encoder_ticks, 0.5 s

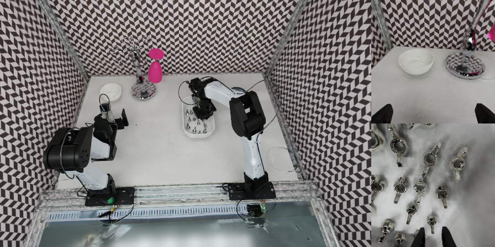R joints 27 123 96 -63 5 4, 368 -129 50, 2 -7 -100, 39 -92 8, 21. L joints 0 91 13 68 -3 -2, 372 317 123, 98 6 -19, 7 -100 3, 91. Camera -184 -2 891, 53 -3 -85, -4 -100 1
2359,3453,3144,1331,2102,2096,21,2048,3082,2198,2820,2009,2027,91

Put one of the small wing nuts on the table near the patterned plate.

2359,3457,3111,1366,2102,2099,20,2048,3082,2198,2820,2009,2027,91
